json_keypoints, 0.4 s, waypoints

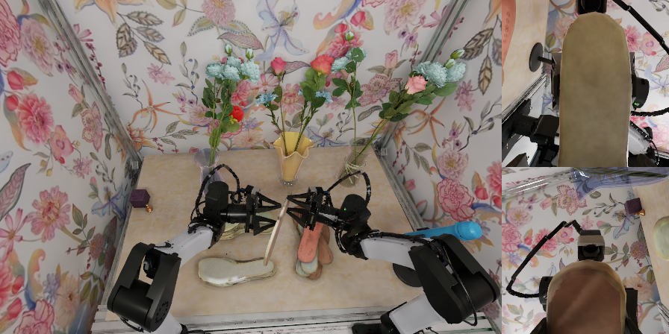R 335 -50 211, 41 91 -1, -24 10 -96, 48. L 299 2 216, -3 -99 -10, 22 -11 97, 72. Camera -80 79 883, 65 -2 -76, -5 -100 -2
{"right": {"points": [286.1, -159.3, 211.7, 343.4, -53.1, 243.6, 326.7, -46.3, 177.6]}, "left": {"points": [302.9, 121.1, 228.3, 309.1, -3.2, 260.6, 289.1, 6.7, 171.3]}}

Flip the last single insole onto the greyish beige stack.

{"right": {"points": [286.2, -159.3, 211.7, 341.6, -52.4, 236.3, 328.6, -47.1, 184.9]}, "left": {"points": [303.8, 112.6, 230.5, 313.0, -10.9, 265.4, 293.3, -3.0, 174.9]}}
